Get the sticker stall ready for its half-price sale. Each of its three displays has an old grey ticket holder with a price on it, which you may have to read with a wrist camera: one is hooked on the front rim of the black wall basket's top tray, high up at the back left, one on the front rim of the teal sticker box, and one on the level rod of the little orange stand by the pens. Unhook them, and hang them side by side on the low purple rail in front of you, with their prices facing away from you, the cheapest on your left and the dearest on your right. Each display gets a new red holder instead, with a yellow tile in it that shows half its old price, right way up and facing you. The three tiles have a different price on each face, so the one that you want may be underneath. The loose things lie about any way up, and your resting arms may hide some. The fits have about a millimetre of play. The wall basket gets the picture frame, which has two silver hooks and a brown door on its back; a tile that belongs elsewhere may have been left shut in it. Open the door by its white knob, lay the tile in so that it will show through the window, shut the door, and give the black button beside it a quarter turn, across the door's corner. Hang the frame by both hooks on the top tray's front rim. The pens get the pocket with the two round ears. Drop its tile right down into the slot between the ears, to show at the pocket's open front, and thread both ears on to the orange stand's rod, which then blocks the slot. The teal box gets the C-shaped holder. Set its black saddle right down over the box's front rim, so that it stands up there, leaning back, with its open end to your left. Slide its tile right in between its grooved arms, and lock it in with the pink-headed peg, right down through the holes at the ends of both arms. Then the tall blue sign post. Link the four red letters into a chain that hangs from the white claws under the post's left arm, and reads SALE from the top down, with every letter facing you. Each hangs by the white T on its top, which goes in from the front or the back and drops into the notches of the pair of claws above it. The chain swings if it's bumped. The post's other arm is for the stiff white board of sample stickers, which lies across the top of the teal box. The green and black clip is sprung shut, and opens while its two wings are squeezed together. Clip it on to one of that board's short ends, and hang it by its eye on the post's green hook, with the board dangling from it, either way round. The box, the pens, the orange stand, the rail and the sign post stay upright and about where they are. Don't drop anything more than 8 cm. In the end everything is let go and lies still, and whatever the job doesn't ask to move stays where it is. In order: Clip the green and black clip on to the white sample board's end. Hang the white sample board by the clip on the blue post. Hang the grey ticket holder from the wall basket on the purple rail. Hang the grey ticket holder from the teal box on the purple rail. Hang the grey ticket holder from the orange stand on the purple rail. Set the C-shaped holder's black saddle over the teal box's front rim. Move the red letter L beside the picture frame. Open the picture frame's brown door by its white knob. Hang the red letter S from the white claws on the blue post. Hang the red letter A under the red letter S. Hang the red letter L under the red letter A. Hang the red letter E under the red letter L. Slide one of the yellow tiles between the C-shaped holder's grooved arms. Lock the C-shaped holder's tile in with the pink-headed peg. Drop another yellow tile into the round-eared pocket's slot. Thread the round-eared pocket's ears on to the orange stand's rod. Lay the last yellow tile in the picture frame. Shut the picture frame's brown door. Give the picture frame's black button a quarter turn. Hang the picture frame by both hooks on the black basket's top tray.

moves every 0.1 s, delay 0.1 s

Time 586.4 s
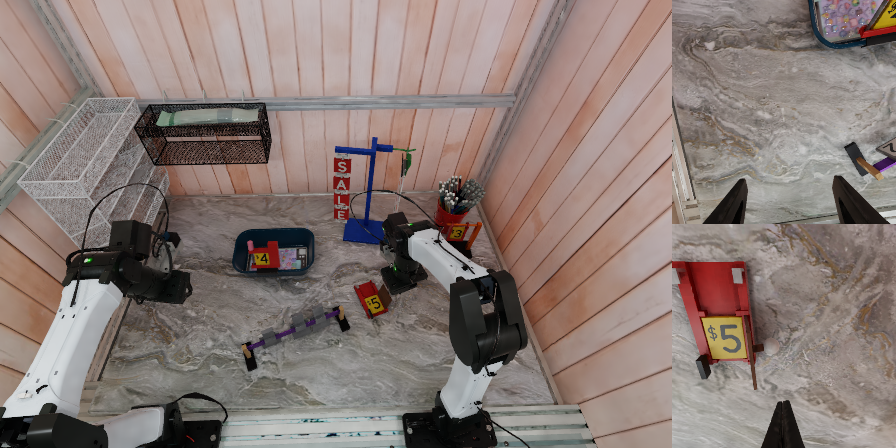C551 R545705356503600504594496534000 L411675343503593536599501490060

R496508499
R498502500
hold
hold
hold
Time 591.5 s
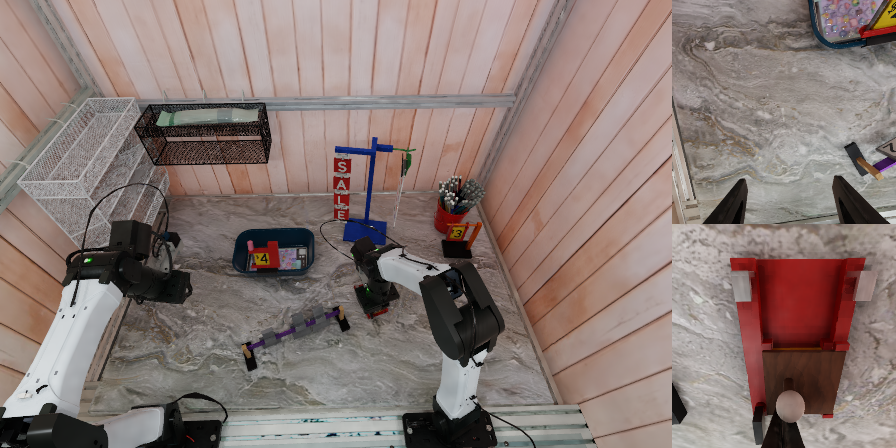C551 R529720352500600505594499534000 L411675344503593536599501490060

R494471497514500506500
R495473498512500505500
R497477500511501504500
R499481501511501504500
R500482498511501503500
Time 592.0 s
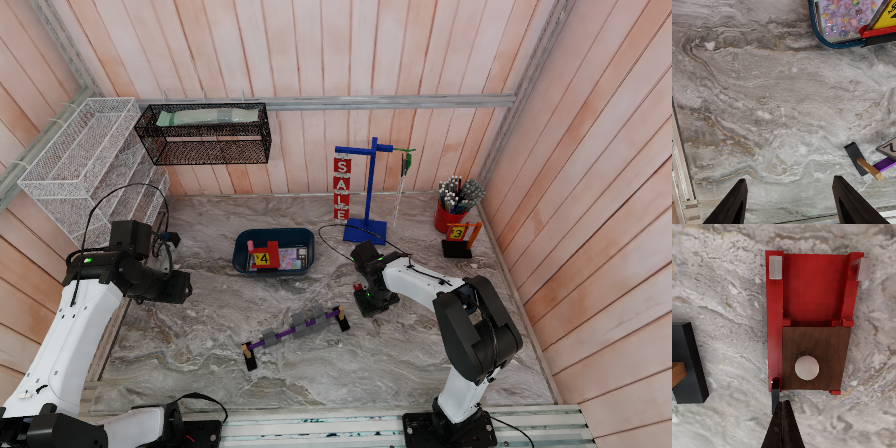C551 R527716348495599513594500535000 L411675344503593536599501490060

R500480500511501504500
R499480503511501504500
R499481503511501504500
R499482502511501503500
R498482504510501503500
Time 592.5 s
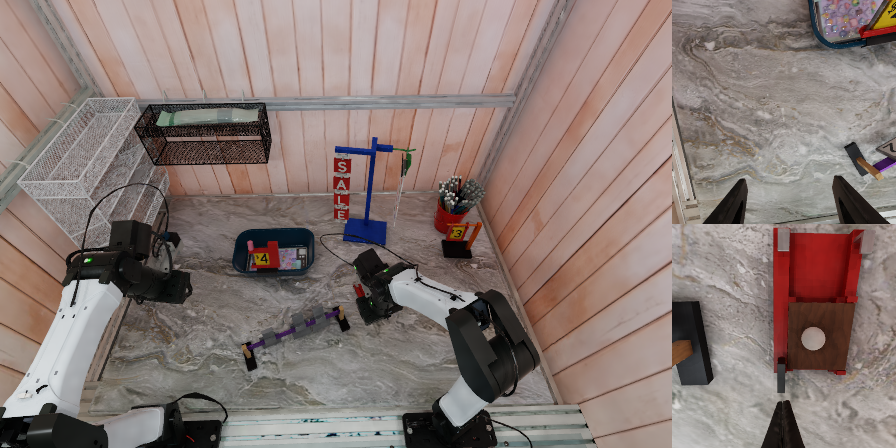C551 R528715343493598518594500535000 L411675344503593536599501490060

R499483508509501503522
R499484510508501502522
R500486509507501502515
R500486509506501502500
R500486509506501502500
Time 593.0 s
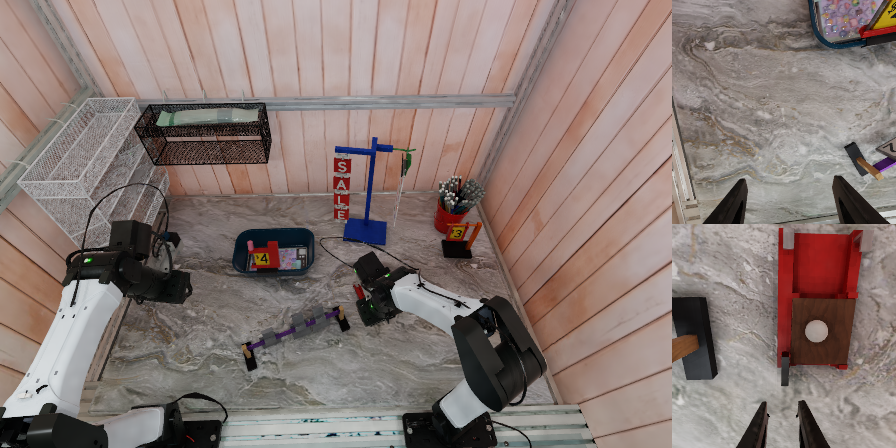C551 R527714343492598521594500535021 L411675344503593536599501490060

R500487508506501502500
R500491507504501501500
R500495505
R500498503
R499499502
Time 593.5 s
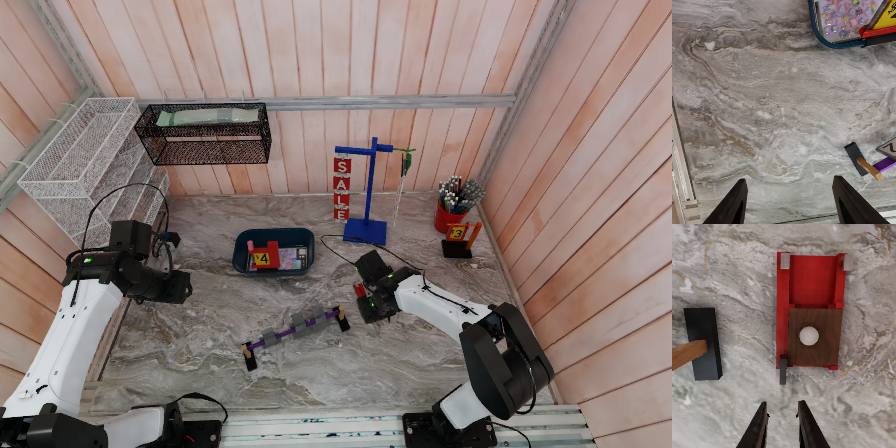C551 R527711344491596525594500535021 L411675344503593536599501490060

R499499502
R499499501
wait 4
R499504501499499500500
R499506503499498501500
R498513505499497501500
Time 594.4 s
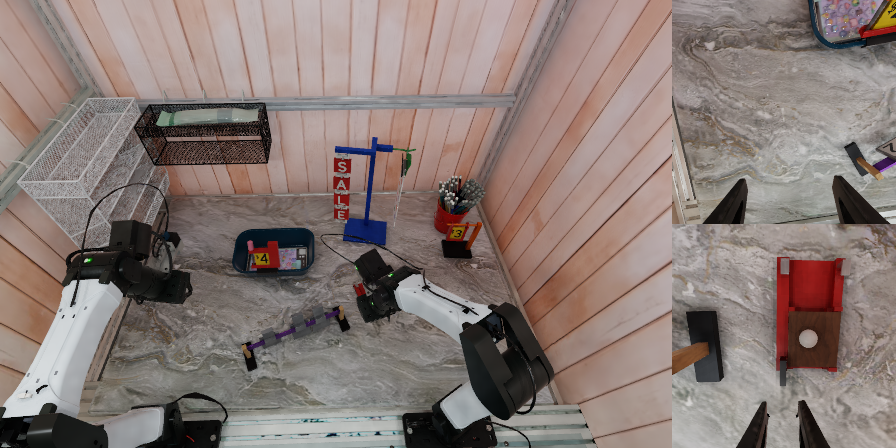C551 R527711345491596526594500535021 L411675344503593536599501490060

R497516507500497501500
R497518507500496501500
R497514504500496501500
R499514501499497501500
R499515499499497501500
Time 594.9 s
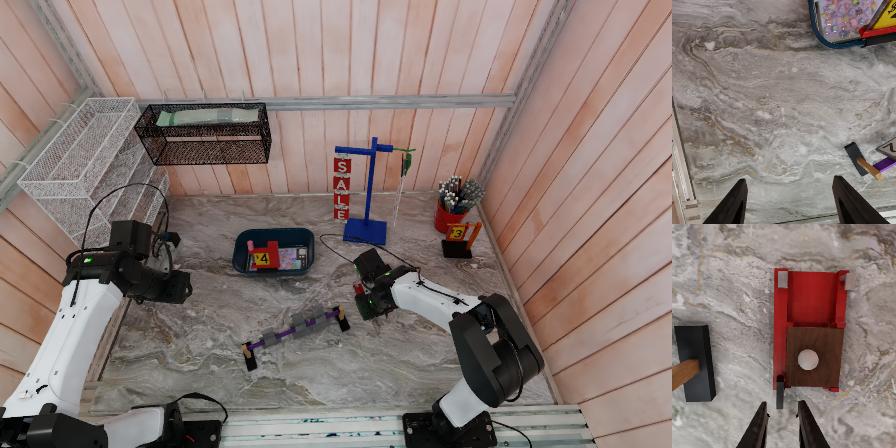C551 R526714348490596527593499536021 L411675344503593536599501490060

R500516498498498501500
R500518497497498500500
R500517497498498500500
R500517496498498500500
R500514496498498500500
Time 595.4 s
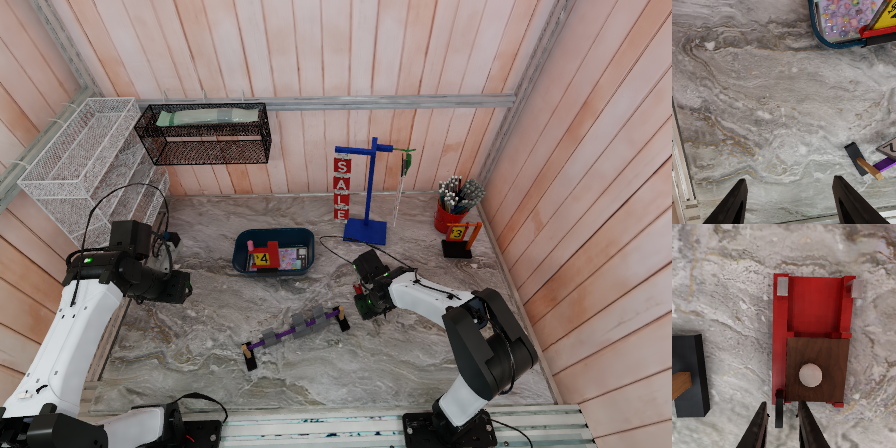C551 R526717350490596527593500536021 L411675344503593536599501490060

R501511495498498500500
R501510495498498500500
R501509494498498500500
R501509493497498500500
R502509493497498500500
